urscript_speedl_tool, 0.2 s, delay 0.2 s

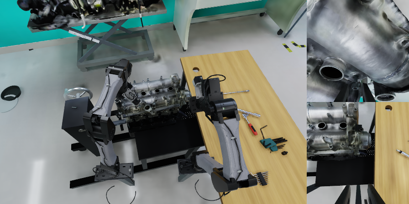R 181 655 390, -11 81 58, 98 0 19, 27. L -188 769 500, -14 98 14, -60 3 -80, 22. Camera 981, -2 86 51, 100 2 0

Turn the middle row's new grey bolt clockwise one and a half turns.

speedl(in_tool([0.000, 0.000, 0.000, 0.00, 0.00, 0.00]), a=5) # right
rq_move(180) # right
speedl(in_tool([-0.002, 0.000, -0.001, 0.02, 0.00, -1.22]), a=5) # left
rq_move(193) # left
